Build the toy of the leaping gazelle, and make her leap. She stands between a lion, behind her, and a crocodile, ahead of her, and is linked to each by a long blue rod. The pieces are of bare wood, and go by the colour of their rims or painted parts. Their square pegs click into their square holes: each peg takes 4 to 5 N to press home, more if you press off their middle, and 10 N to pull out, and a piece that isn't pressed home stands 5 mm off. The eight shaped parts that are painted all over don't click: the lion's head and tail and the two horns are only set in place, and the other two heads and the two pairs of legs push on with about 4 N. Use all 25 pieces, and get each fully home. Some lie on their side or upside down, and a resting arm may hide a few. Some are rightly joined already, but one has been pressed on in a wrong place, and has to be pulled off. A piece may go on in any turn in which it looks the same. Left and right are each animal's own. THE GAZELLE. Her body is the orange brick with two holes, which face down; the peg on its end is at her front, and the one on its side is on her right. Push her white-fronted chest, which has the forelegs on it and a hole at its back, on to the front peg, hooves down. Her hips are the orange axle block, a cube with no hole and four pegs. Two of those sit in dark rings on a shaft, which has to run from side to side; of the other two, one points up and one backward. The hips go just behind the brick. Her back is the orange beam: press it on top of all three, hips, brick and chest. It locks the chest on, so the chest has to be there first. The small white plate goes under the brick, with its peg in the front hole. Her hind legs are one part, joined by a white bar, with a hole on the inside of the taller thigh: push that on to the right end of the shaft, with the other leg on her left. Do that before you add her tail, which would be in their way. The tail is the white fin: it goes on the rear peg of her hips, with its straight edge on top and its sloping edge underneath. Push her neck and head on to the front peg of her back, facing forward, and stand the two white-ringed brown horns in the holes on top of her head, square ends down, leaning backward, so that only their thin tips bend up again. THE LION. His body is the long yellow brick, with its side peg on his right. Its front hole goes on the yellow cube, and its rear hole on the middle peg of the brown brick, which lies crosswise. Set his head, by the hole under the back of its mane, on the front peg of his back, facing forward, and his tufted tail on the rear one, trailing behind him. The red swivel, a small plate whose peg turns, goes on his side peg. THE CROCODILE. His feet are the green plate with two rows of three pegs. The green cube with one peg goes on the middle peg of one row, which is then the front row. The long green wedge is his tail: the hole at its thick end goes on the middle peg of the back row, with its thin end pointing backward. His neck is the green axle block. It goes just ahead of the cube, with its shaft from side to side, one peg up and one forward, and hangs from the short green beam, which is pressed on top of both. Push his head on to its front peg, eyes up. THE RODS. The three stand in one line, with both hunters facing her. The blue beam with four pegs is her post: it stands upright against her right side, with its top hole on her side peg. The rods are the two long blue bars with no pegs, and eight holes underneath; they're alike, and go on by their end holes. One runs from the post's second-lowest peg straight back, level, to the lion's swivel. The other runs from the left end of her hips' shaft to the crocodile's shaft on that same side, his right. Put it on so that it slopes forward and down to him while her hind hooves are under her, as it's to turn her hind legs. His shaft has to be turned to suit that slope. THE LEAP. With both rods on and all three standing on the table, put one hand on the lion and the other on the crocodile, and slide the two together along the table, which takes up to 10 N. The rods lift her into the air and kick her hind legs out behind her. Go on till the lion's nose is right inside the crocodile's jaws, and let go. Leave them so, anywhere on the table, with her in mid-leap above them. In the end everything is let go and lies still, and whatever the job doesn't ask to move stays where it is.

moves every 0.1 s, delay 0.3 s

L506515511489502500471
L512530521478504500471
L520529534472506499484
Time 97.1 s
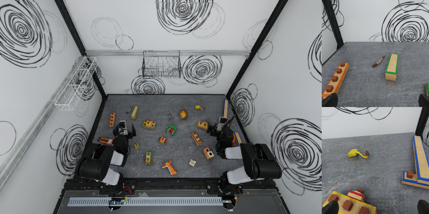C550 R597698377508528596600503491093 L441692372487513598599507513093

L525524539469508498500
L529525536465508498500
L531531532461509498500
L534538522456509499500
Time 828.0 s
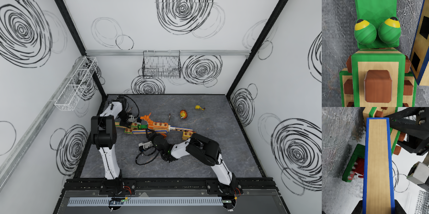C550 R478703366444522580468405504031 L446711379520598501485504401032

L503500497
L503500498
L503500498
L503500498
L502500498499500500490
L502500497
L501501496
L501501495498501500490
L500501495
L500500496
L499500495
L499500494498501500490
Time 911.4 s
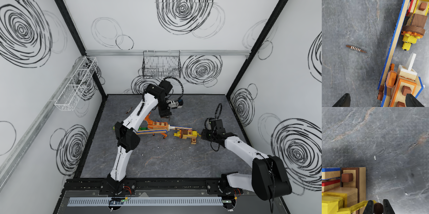C550 R573707360482583553595529488012 L512669378530593518514515402064

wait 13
R500501499500501500518
R500501499500501500518
R501501499500501500515
R500498501
R499497503
R499496503
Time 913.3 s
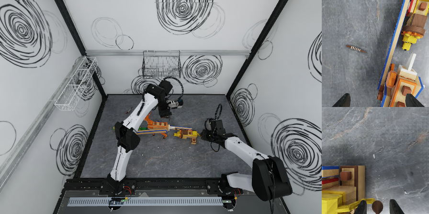C550 R573708359482583552595528488028 L512669378530593518514515402064

R502494498499500500500 L494489499498491495477
R504491494 L489479499496483490477
R505485492 L490483515498470488487
R504479492 L492488530501460487500
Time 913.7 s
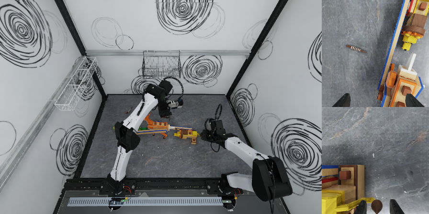C550 R574708359482584552595528487028 L512669378530593518515514402054

R504478494 L503506540504452488500
R503477498501500501500 L512523544505448490500
R501481503502500501500 L515537544506445490500
R499485507503500501500 L519541543509443489500
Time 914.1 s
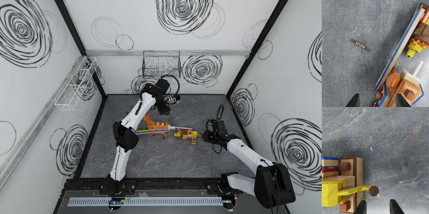C550 R575705355483584551595528487028 L510669382532592523540509409041

R498489507503500501500 L518550539510444487500
R498489508503500501500 L514555536510444486500
R498489508503500502500 L508554528509454489500
R498489508503500502500 L506549522509464492500
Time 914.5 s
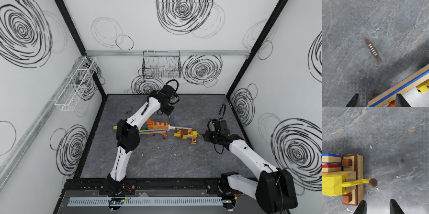C550 R576702354483584551595527487028 L515685392520590539583506445041

R498489508503500502500 L501536518507477495500
R498489508503500501500 L497527515505486498500
R498489508503500501500 L496514513504492499500
R498489508503500502500 L496508510503495500500
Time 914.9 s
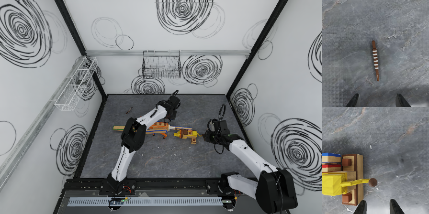C550 R576702353483584551595527487028 L517702395510588546597502475041

R498489509504500502500 L496505507503496501500
R498489509504500502500 L495505505502496502500
R498489509504500502500 L495506505502497502500
R498489509504500502500 L495506504501497502500
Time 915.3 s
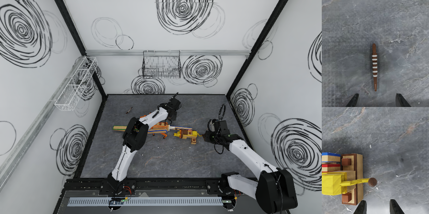C550 R576702353483585551595527487028 L519705397510587549598499481041

R498489509504500502500 L495506504501497502500
R498489509504500502500 L495506504501497502500
R497489508503500501500 L495506504501497502500
R497491507503500501500 L495505504501497502500
R498494505 L495504504501498502500
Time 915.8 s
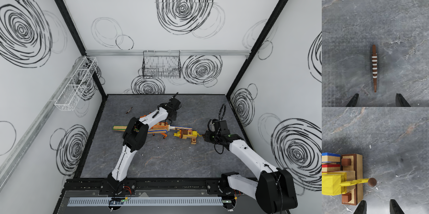C550 R576701354483584551595527486028 L519706397510587549598499482041

R498498502 L496502503
R498499502 L497500503
R498498502 L497500503
R499499502 L497500503
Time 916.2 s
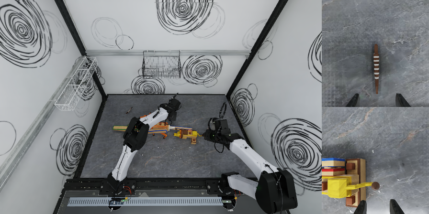C550 R576699355483583553595528487028 L518707398508587549599501483041

R499498502 L498500503
R498498502 L497500503
R498498502 L497500503
R498499502 L497500503
R498499502 L497500503
R498498502 L497500503
R499498502 L498500502
R499498502 L498500502
R498498502 L498500501
R498498502 L498500501
R498498502 L499507504499498500500
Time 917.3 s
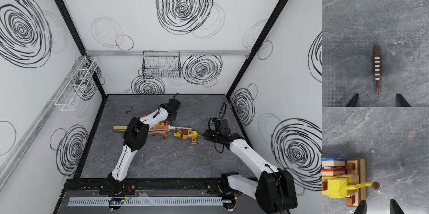C550 R576699355483583553595528487028 L518707398508587550599501483041

R498499502 L500515507498498500500
R499499502 L501520511
R499498502 L501518512
R499499502 L501512512
R499499502 L503505512
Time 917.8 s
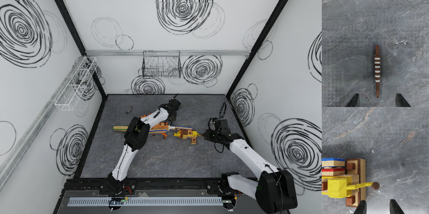C550 R576699355483583553595528487028 L518710399506587548599502484041

R498499501 L504501512502499497500
R499499501 L505500511
R499499502 L504501510
R499499502 L503503509
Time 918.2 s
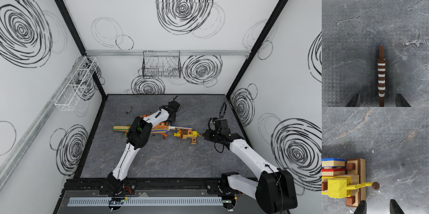C550 R576699355483583553595528487028 L517717401504588547599503485041

R499499501 L503504508
R499499501 L503502507
R499499501 L503499506
R498499501 L502499505
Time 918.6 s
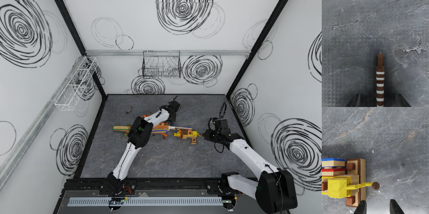C550 R576699355483583553595528487028 L518719403505588547599502486041

R498499501 L502499504
R499499502 L502498503
R500499502 L502498503
R499499502 L502499503
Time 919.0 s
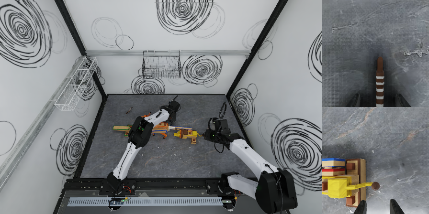C550 R576699355483583553595528487028 L518719404505588548599502486041

R499499501 L502499503
R499499501 L502499503
R499499501 L502499502
R499499501 L502498502
R499499501 L502499502
R499499501 L502499502
R499499501 L502499502
R499499501 L501499501
R499499501 L501499501
R499499501 L501499501
L502499501
L502499501
L502499500
L502499501
L502499501
L502499501
L502499501
L502499500
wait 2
L501499500499501500460
L501499500499501500460
L501500499499501500481
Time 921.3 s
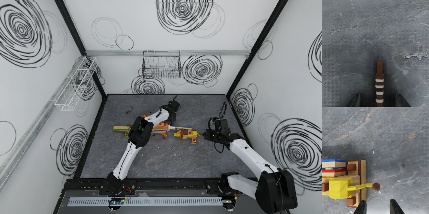C550 R576699356483583553595528487028 L518719404506587548599501486041

L499501498499501501493
L499501497499500501494
L498501497499500501494
L498501497
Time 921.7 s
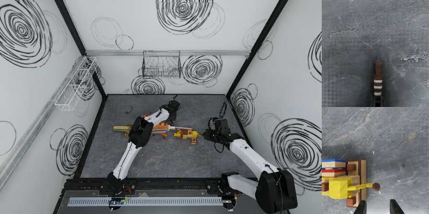C550 R576699356483583553595528487028 L519719405507587548599500486008

L498501497
L498501497
L498501497
L498501498
L498501497
L498501497
L498501498
L498501498
L498501498
L498501498
L498501497
L498501498
L499501498
L499500498
L499500498
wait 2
R494486505503499504510 L498492496499500502494
R489472509505498507510 L496485493498500503494
R476457524515494515506 L500471490497505501494
R465449534522491522500 L506459488496510499493
R458450533527487526500 L515443481496520494494
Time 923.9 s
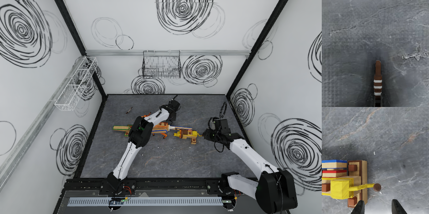C550 R575696357481581555594531488037 L518719404505588547599501486008

R456447532530485528500 L521428475496528489494
R458447523532481527500 L522416467497533486494
R460449513531479526500 L522408464499536483494
R463448502532476523500 L520408460501537482494
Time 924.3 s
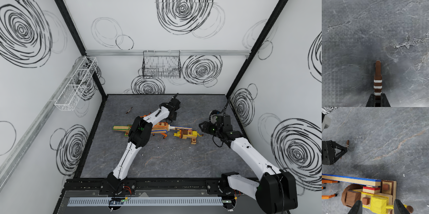C550 R564681368460559570586550507038 L520712399512592538596498473008

R465445493533475522500 L518412455501537482494
R469445480534473519500 L517417452503537481494
R472447469535471516500 L517419449505538480494
R477452456536470513500 L516422445510540477494
